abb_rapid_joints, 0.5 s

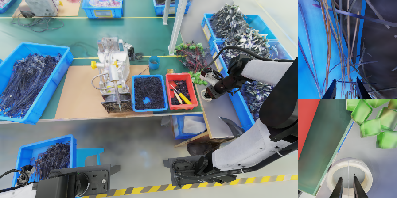R joints -27 110 69 -43 -9 -53, 334 -365 25, 17 10 -98, 46 -89 -1, 15. L joints 95 155 71 -7 0 85, -30 567 -239, 0 -2 -100, 17 -99 2, 30. Camera 59 -7 565, 45 -8 -89, -9 -100 4
T_ROB_R: MoveAbsJ [-26.7,110.1,68.7,-42.8,-8.9,-52.8], vmax, fine, tool0;
T_ROB_R: g_MoveTo 15.3;
T_ROB_L: MoveAbsJ [94.8,155.2,70.7,-7.3,0.2,85.2], vmax, fine, tool0;
T_ROB_L: g_MoveTo 29.8;

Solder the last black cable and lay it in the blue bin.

T_ROB_R: MoveAbsJ [-26.5,104.8,80.1,-59.6,-8.7,-52.4], vmax, fine, tool0;
T_ROB_R: g_MoveTo 15.8;
T_ROB_L: MoveAbsJ [94.1,139.8,64.3,-16.3,0.5,84.3], vmax, fine, tool0;
T_ROB_L: g_MoveTo 30.2;
